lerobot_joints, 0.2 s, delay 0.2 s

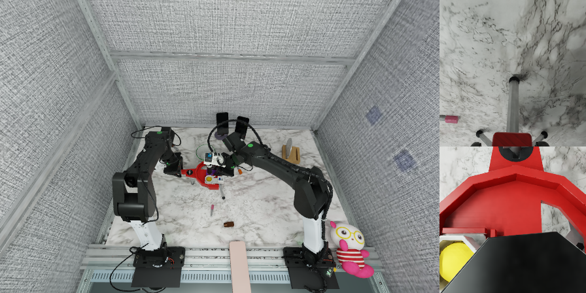R joints 41 118 100 -44 -26 -42, 332 80 140, 4 60 -80, 100 -3 3, 26. L joints -2 104 86 -73 15 -90, 332 251 129, -1 -25 -97, 100 -3 0, 37. Camera -100 82 882, 62 -2 -79, 0 -100 2
{"right_j1.pos": 41.3, "right_j2.pos": 118.0, "right_j3.pos": 100.3, "right_j4.pos": -44.1, "right_j5.pos": -25.5, "right_j6.pos": -41.6, "right_grip.pos": 26, "left_j1.pos": -1.6, "left_j2.pos": 104.0, "left_j3.pos": 86.2, "left_j4.pos": -72.7, "left_j5.pos": 14.8, "left_j6.pos": -90.3, "left_grip.pos": 37}

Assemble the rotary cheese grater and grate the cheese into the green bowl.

{"right_j1.pos": 39.6, "right_j2.pos": 115.9, "right_j3.pos": 103.6, "right_j4.pos": -52.0, "right_j5.pos": -26.4, "right_j6.pos": -43.2, "right_grip.pos": 27, "left_j1.pos": -0.8, "left_j2.pos": 103.2, "left_j3.pos": 89.9, "left_j4.pos": -76.5, "left_j5.pos": 15.1, "left_j6.pos": -89.3, "left_grip.pos": 37}
